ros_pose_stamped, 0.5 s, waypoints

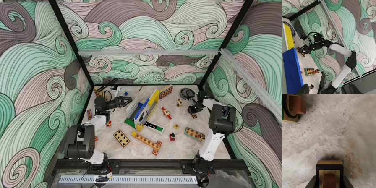R 413 -376 16, 25 9 -97, 34 -94 0, 32. L 336 132 285, 25 -96 8, -47 -5 88, 53. Camera -116 52 876, 65 1 -76, 0 -100 -1
right_pose: {position: {x: 0.4133, y: -0.3761, z: 0.0163}, orientation: {x: -0.976, y: -0.174, z: -0.129, w: 0.022}}
right_gripper: {position: 0.0318}
left_pose: {position: {x: 0.3362, y: 0.1319, z: 0.2855}, orientation: {x: 0.673, y: -0.078, z: 0.265, w: 0.686}}
left_gripper: {position: 0.0528}

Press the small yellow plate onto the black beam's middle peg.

right_pose: {position: {x: 0.4053, y: -0.3799, z: 0.0438}, orientation: {x: -0.976, y: -0.172, z: -0.128, w: 0.024}}
right_gripper: {position: 0.0539}
left_pose: {position: {x: 0.3355, y: 0.1317, z: 0.2850}, orientation: {x: 0.673, y: -0.077, z: 0.266, w: 0.686}}
left_gripper: {position: 0.0535}
